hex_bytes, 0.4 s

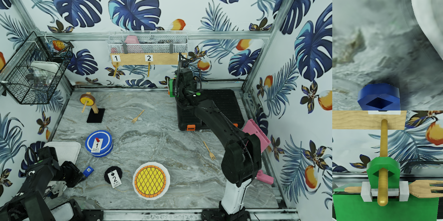R 79 600 648, 2 44 90, 100 -2 -1, 47. L -399 864 311, 21 93 29, -78 -2 63, 49. Camera 898, 0 78 63, 100 0 0

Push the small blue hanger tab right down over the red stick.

8008008008008008007C68347E286F8198127FA7D5
